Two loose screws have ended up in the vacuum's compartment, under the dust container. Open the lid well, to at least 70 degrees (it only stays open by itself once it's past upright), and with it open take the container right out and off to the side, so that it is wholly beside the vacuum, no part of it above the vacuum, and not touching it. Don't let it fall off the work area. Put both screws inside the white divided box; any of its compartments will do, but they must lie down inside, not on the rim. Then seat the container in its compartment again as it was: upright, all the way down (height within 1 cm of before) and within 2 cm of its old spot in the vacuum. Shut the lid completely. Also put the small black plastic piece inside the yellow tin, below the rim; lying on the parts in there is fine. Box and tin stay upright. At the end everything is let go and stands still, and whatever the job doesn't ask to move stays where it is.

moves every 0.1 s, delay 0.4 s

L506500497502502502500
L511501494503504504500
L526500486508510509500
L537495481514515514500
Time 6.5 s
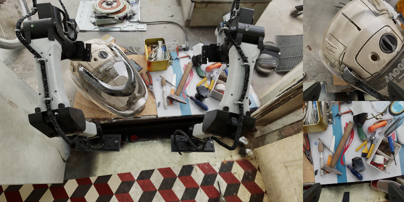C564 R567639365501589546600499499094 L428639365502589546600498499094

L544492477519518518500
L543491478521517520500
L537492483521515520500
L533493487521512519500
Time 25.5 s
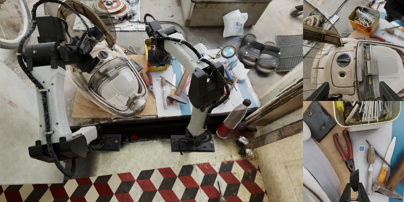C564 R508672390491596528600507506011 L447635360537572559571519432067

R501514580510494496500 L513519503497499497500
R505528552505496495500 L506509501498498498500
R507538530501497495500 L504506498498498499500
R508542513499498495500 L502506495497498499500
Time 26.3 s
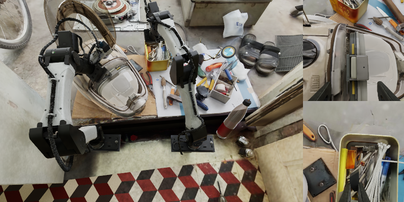C564 R504680429489590541598503520011 L453653361544578545571500429065

R503503522511500501500 L501507491495499500500
R503492521511500501500 L501507491495499499500
R503483521512500501500 L501508491495499500500
R504484518510500501500 L501508491495499500500
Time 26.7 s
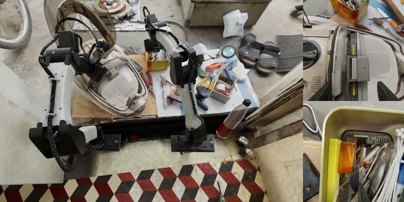C564 R504697427492593535598501520011 L453653361544577545571500430065

R505486515509500500500 L501508491495499500500
R505484515508500500500 L501507491495499499500
R505484514508500500500 L501508491495499499500
R506484514508500500500 L501507491496499500500
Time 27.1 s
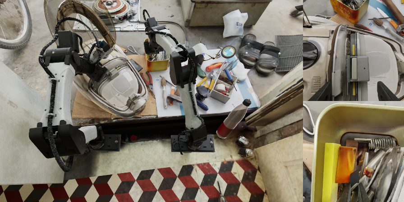C564 R504698429491592538598501520011 L453653361544577545571500430065

R506484514508500500500 L501507491496499500500
R505484514508500500500 L501506492496499500500
R505484514508500500500 L501505492496500500500
R506484514508500500500 L501504492497500500500
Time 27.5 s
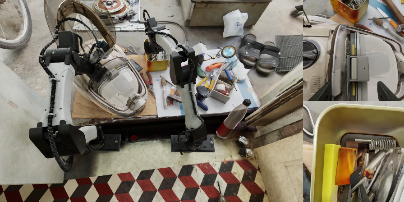C564 R504698429491592538598502520011 L453654360544578545571500430065

R505484514508500500500 L501505492497500500500
R505484514508500500500 L501505492497500500500
R506484514508500500500 L501505492497500500500
R506484514508500500500 L501505492497500500500
R505484514508500500500 L501505492497500500500
R506484514508500500500 L501503493
R505484514508500500500 L501501493
R505484514508500500500 L501501494
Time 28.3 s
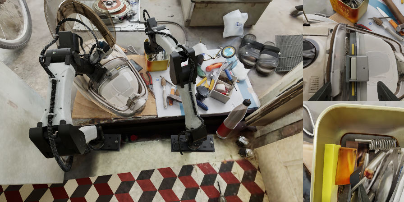C564 R504698429491592538598502521011 L453654360545578544571499430065

R506484514508500500500 L500501494
R506484514508500500500 L500502494
R505484514508500500500 L500502495
R506484514508500500500 L500502495
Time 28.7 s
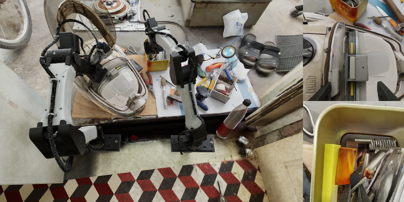C564 R504698429491592538598501521011 L453655360545578544571499430065

R506484514508500500500 L500501495
R506484514508500500500 L500502495
R505484514508500500514 L503505498
R505484514508500500511 L506509501
R505485512507500500506 L509513505
R506486511507501500500 L509514510
R506479510506501500500 L506513512
R506473509506501500500 L504512513500497501500
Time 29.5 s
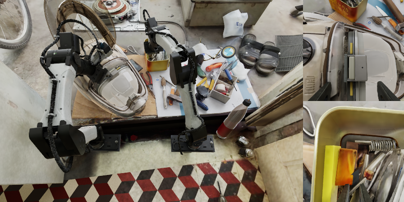C564 R503698430490592539598501521022 L454656359545579542571497429065

R506455508506501500500 L502512512500497502494
R506439507506501500500 L501513510499498502494
R510427502506501500500 L500514508498498502495
R515431493503502499500 L499514507498498502500
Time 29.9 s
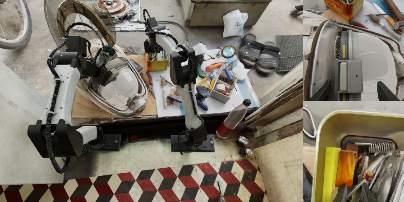C564 R503698430490591540598501521022 L457660360546579540570496429065

R526453476498503497500 L499510507499498502494
R535467466496504497500 L499506506499498501495
R544479457495506496500 L499503506500498501492
R547478457498507498500 L499501505500499500494
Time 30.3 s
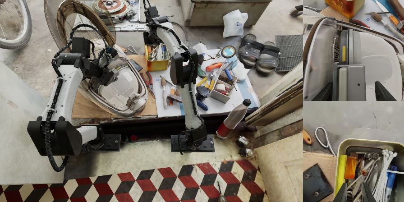C564 R503678432487587547598503521022 L458664361544581539571496429058

R551475455502508499500 L501499506501500500474
R554473454504508499500 L501498506502500499475
R555472454506509500500 L500500506501500501482
R555472455507509500500 L499500506501500501482
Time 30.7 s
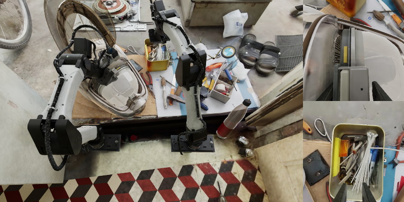C564 R514671419492591540599501517022 L458665362543581540572496430049

R554475455506508500500 L499501506501500501482
R553478454504507499500 L499501506
R549481455503506499500 L499500506
R546486452500505499500 L499501506
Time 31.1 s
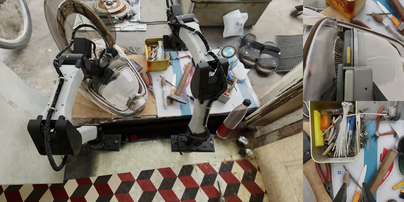C564 R532663400496592540600501507022 L459664362544580540571495430043

R538491456498503500500 L499501506
R530494461497501500500 L499501506
R518498472497499501500 L499501506
R511502480496498501500 L499501506
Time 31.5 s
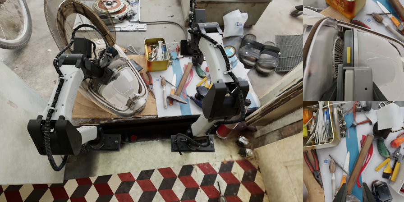C564 R550656385502589545600500496022 L459664362544580540571495430043

R504503488497498501500 L499500506
R501504493497498501500 L499500506
R499504496498498502500 L499500506
R499503497 L499500505
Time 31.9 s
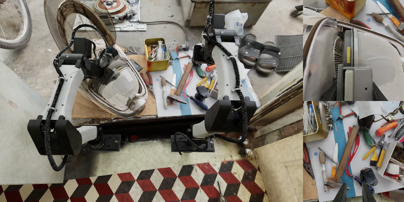C564 R559652376504589545600499492022 L459664362544580540571495430043

R499502498 L499500506
R499502498 L499500505
R499502498 L499500505
R499502498 L499500506
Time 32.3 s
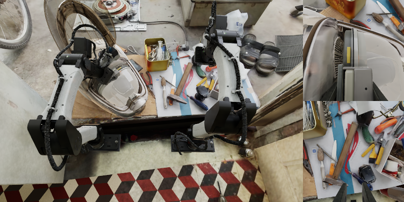C564 R560653375504590543600499493022 L459664362544580540571495430043

R499502498 L499500505
R499502498 L499501505
R499502498 L499500505
L499500505
L499500505
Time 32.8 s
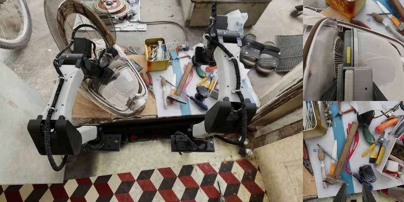C564 R559653374503590543600500493022 L459664362544580540571495430043

L499500505
L499500505
L502484509505501498490
L506468512510501496490
L507451512512502495490
L509434511514502494490
L509422508513503493490
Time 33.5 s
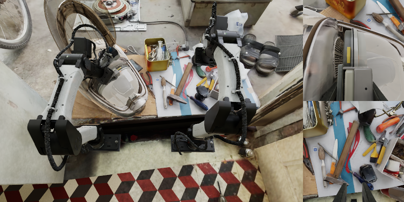C564 R559653374502591542600501494022 L459664362544580540571495430043

L509422503510503494490
L509426499507503494490
L509427497506503495490
L510427494505504495490
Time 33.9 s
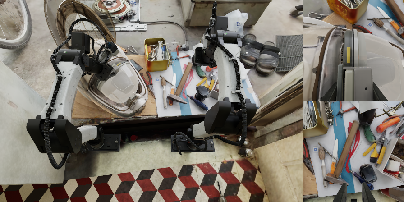C564 R559653374502591542600501494022 L459653365544578545572499431043

L511427492505504496490
L530442476505508495490
L549458461504513495490
L566477447502516494490
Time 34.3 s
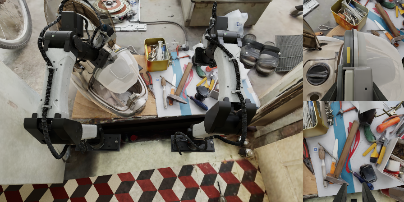C564 R559653374502591542600501494022 L459635367545576547572500431043

L570483442501515493490
L567483442504513492490
L563484447505510490490
L557486449506508488490
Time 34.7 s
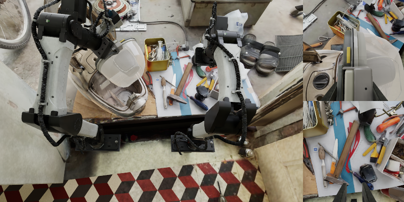C564 R559653374502591542600501494022 L473625360551576539561500421043

L553486449506507486490
L540486443506507485490
L530485437505507483490
L517489433503508484490
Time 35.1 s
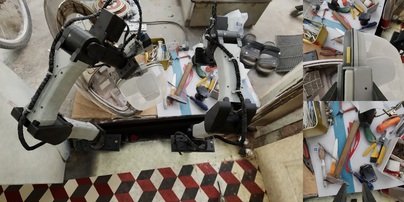C564 R559653374502591542600501494022 L495629337557579522540496408043

L508492430501509485490
L501494430500512487490
L497495430499515488490
L494494433498516489490
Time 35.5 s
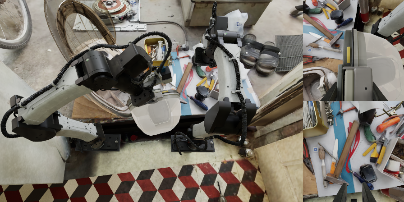C564 R559653374502591542600501494022 L505636312559580510521497402043

L493493436497517489490
L495491447497514489490
L498490457497511489490
L503487473497505490490
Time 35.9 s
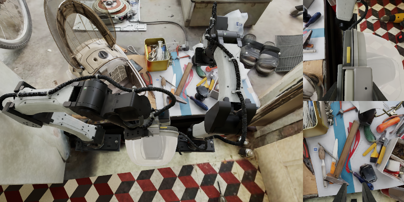C564 R559653374502591542600501494022 L500644284556583494493498400043

L507487483497502490490
L511485492496498490490
L513484496496497490490
L514482497495496490490
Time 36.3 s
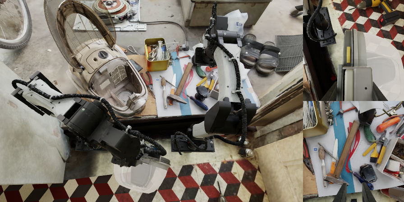C564 R559653374502591542600501494022 L494648268551585484471499404043

L515481497495496489490
L514481497495496490490
L514481497495497490490
L514481497495497490490
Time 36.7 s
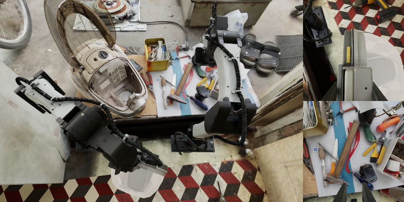C564 R559653374502591542600501494022 L493649267550585484470500405043

L514480497495497489490
L514480497495497489490
L514480497495497489490
L514480497495497489490
L514481497495497490490
L513481496495497490490
L510483497495498492490
L508484497496498493490
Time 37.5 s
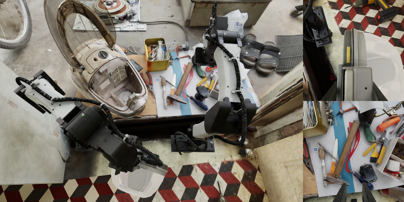C564 R559653374502591542600501494022 L494649267551585484471500404043

L507485497496499493490
L507485497496499493490
L507485497496499493490
L507485497496499493490
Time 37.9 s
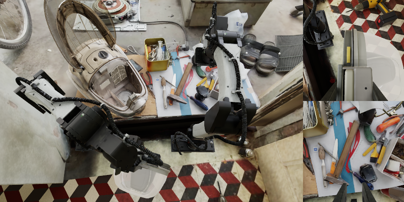C564 R559653374502591542600501494022 L495648267553583484472500404043

L507485497496499494490
L507485497496499494490
L507486497496499494490
L507485497496499494490
L507485497496499494490
L507485497496499494490
R494501501500498500500 L507486497496499494490
R488502502499496499500 L507485497496499494490
R469505505498490499500 L506486497496499494490
R453507507497485499500 L506486498496499494490
R436511510495480498500 L506486498496499494490
R428515513493479498500 L505487498496499494490
R424515515493478497500 L505487498497499495490
R424511515495479497500 L505487498497499495490
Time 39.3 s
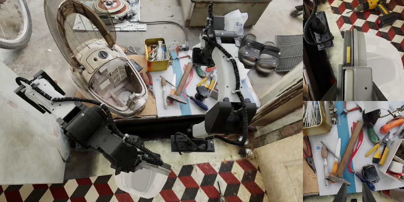C564 R551654374498591542600501504022 L496648266554583484472500404043

R424508508497479497500 L505487498497499495490
R423508501497480497500 L505487498497499495490
R425509488497481497500 L505487498497499495490
R427508479497482497500 L505487498497499495490
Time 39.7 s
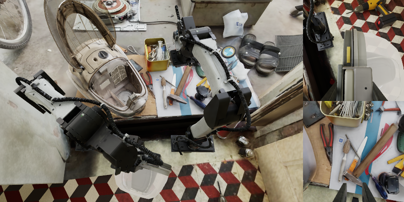C564 R526659376488594532595501532022 L496648266554583484472500404043

R433507467498484497500 L504488498497499495490
R436505460499486497500 L504489498497500496490
R442511457499489496500 L502492498497500497490
R446517460499491496500 L501494499498500498490
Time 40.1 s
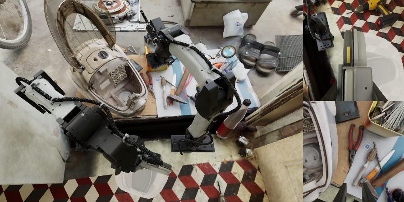C564 R501662371481595525583502555022 L496648266555582484472500404043

R461533477499496495500 L501494500
R473546491498499495500 L500494500
R484556505499502495500 L500495499
R488559512500503496500 L500495500
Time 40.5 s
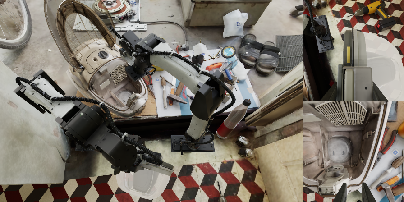C564 R481664354478596519571503571022 L497646266556581484473500404043

R487553514502502498500 L500495500
R486547515503502499500 L500495500
R486541515503502500500 L500495500
R488539514503502500500 L500495500
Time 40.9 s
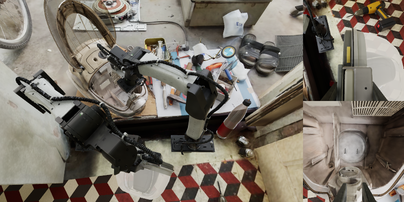C564 R477678349483598513569502573022 L497646266557581484473499404043

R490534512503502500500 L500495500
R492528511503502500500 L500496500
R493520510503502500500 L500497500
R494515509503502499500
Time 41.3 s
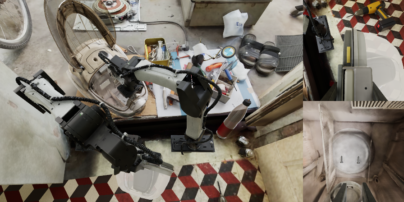C564 R475689351483598513569502573022 L497646266557581483473499404043

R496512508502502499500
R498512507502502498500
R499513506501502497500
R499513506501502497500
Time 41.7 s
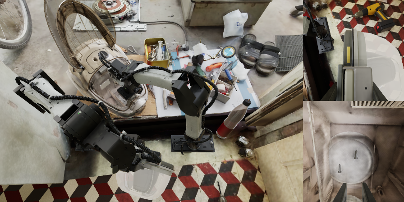C564 R474693351482597514568502573022 L497645266558580483473499404043

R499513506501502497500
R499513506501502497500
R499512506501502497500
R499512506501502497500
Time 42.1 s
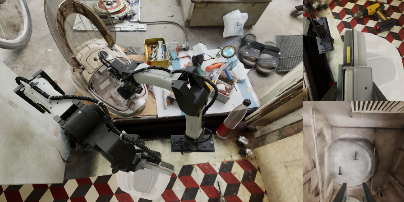C564 R473693352481597514568503573022 L497645266558580483473499404043

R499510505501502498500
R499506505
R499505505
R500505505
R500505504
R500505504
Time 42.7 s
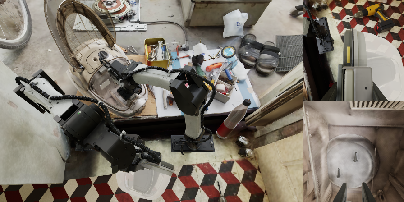C564 R473695352482597514569502573022 L497645266558580483473499404043

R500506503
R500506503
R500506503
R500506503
